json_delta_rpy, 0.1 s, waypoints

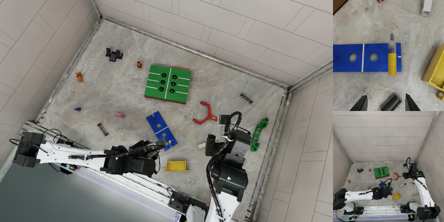R 295 -260 268, 54 19 -82, -33 94 0, 46. L 169 -55 140, 54 -32 -78, -60 -80 -9, 41. Camera 128 -128 1012, 24 10 -97, 40 -92 0

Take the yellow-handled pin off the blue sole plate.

{"right": {"position": {"x": 0.3, "y": 0.1, "z": -0.3}, "rotation": {"roll": -0.1, "pitch": 0.0, "yaw": -0.1}, "grip": 0.47}, "left": {"position": {"x": 8.7, "y": -12.2, "z": -0.8}, "rotation": {"roll": 1.9, "pitch": 5.3, "yaw": 0.4}, "grip": 0.42}}
